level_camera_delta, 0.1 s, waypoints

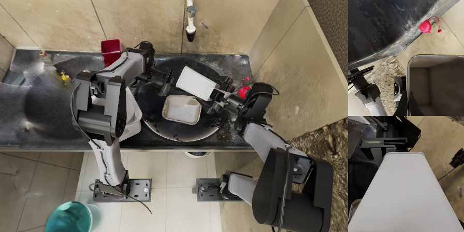R 124 535 343, -76 16 62, 44 -58 69, 91. L 47 566 360, 91 39 -15, 37 -58 73, 2. Camera 701, 2 92 40, 100 -2 0

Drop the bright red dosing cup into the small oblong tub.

R549502472499500500501 L487501506500499502498
